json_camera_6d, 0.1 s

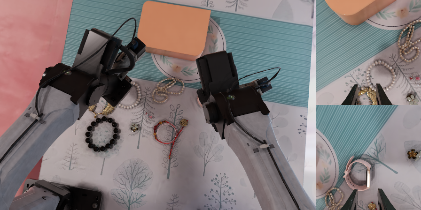R 146 -3 692, 15 -4 99, 44 90 -3, 31. L -94 -62 696, 21 -13 97, 74 67 -7, 28. Camera 751, 0 -15 -99
{"right": {"position": [0.146, -0.003, 0.692], "rotation": [0.887, -0.435, -0.154, 0.436, 0.899, -0.029], "gripper": 0.031}, "left": {"position": [-0.094, -0.062, 0.696], "rotation": [0.645, -0.728, -0.234, 0.735, 0.674, -0.071], "gripper": 0.028}}

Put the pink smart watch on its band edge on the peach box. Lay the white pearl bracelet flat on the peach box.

{"right": {"position": [0.147, -0.002, 0.690], "rotation": [0.887, -0.435, -0.154, 0.436, 0.900, -0.031], "gripper": 0.031}, "left": {"position": [-0.097, -0.057, 0.704], "rotation": [0.661, -0.724, -0.199, 0.728, 0.683, -0.067], "gripper": 0.027}}
